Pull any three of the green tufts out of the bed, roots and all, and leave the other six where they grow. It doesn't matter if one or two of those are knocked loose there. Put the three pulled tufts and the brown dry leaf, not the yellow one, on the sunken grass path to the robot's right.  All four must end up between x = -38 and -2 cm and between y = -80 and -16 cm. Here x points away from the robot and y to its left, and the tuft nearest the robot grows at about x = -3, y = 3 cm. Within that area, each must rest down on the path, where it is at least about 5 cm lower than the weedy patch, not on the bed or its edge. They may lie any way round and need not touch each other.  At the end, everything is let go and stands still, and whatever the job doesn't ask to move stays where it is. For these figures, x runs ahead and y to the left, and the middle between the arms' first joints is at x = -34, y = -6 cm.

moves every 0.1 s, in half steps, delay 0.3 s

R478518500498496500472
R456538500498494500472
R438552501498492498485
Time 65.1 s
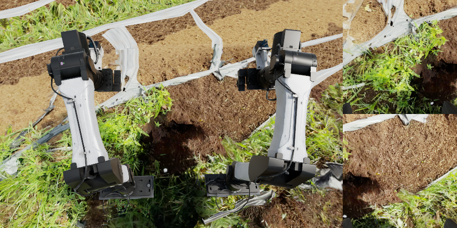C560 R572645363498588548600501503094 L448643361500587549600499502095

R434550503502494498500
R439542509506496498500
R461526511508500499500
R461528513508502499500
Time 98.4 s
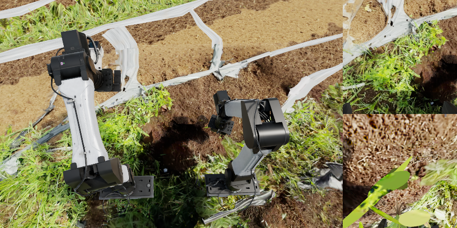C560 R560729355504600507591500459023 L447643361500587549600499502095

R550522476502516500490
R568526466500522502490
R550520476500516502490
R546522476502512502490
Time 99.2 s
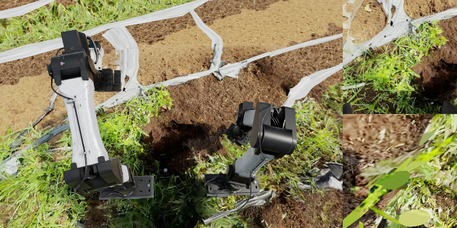C560 R579735344505600506578500437023 L447643361500587549600499502095

R544542468496514502490
R557552457496522502490
R540540469496516502490
R532550479500508502490
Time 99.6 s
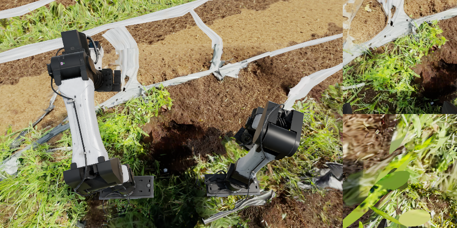C560 R589737340506600506570500428023 L447643361500587549600499502095

R533562483500504502490
R538578475500508502490
R530586479
R524580494
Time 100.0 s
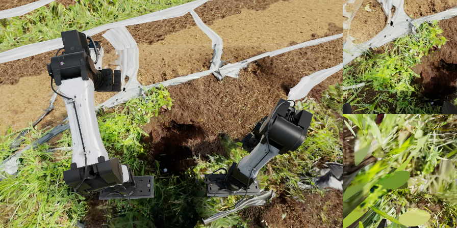C560 R596743335505600504561499421023 L447643361500587549600499502095

R518572503506494498490
R517562507506494496490
R517548511506496496490
R515540511506498496490
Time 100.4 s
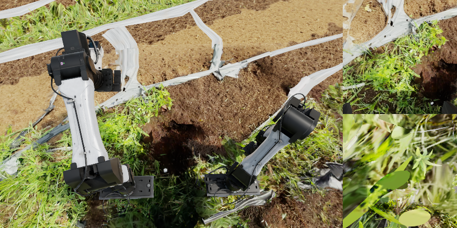C560 R600755329503600500558498418023 L447643361500587549600499502095

R509536507
R504534502
R500534498
R498532496
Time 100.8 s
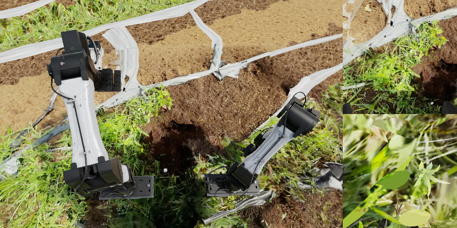C560 R603762330505600502559499419023 L447643361500587549600499502095

R498530496
R496530494
R494526495
R494522495
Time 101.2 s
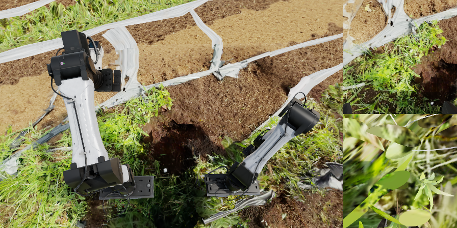C560 R604765331506600503559499419023 L447643361500587549600499502095

R492518495
R492516495
R489514493
R487514491496500506490
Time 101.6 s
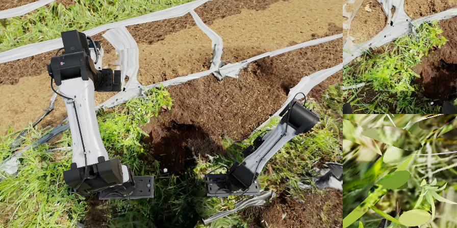C560 R604767331507600504559499419023 L447643361500587549600499502095

R489512491
R494508496
R494504496
R494502498
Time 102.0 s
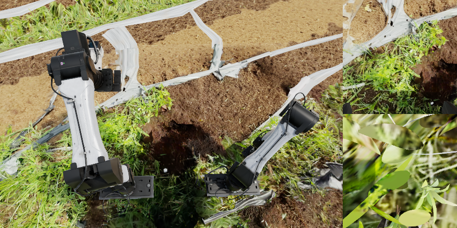C560 R604768330506600503559499419023 L447643361500587549600499502095

R496500498
R496500498
hold
hold
